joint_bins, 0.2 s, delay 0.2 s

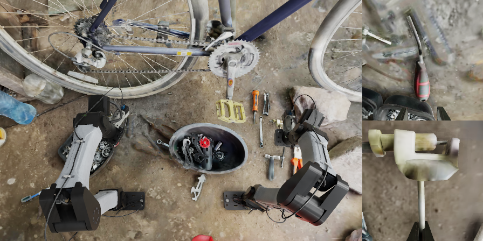R joints -33 90 51 -40 -1 -26, 246 -417 34, 16 -9 -98, -12 -99 7, 5. L joints 3 83 59 -60 -1 32, 257 280 90, 10 3 -99, -48 -88 -7, 32. Camera 50 19 910, 31 -1 -95, -1 -100 1

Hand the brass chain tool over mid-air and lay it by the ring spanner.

129 130 126 132 128 129 0 128 128 128 128 128 128 89
